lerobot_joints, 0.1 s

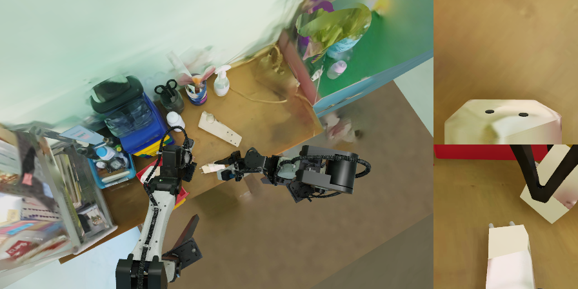R joints 47 105 19 60 -14 -29, 227 -7 22, 41 80 -43, 90 -28 33, 29. L joints -33 99 57 -27 6 16, 303 95 35, 25 -29 -92, -76 -65 0, 55. Camera 189 23 928, 13 -7 -99, -48 -88 0
{"right_j1.pos": 47.0, "right_j2.pos": 105.2, "right_j3.pos": 18.9, "right_j4.pos": 59.9, "right_j5.pos": -14.2, "right_j6.pos": -28.7, "right_grip.pos": 31, "left_j1.pos": -32.9, "left_j2.pos": 98.8, "left_j3.pos": 57.2, "left_j4.pos": -26.9, "left_j5.pos": 6.2, "left_j6.pos": 15.8, "left_grip.pos": 59}

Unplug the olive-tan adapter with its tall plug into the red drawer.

{"right_j1.pos": 45.0, "right_j2.pos": 96.6, "right_j3.pos": 18.7, "right_j4.pos": 53.0, "right_j5.pos": -17.6, "right_j6.pos": -26.7, "right_grip.pos": 0, "left_j1.pos": -32.9, "left_j2.pos": 98.8, "left_j3.pos": 57.2, "left_j4.pos": -27.0, "left_j5.pos": 6.2, "left_j6.pos": 15.8, "left_grip.pos": 15}
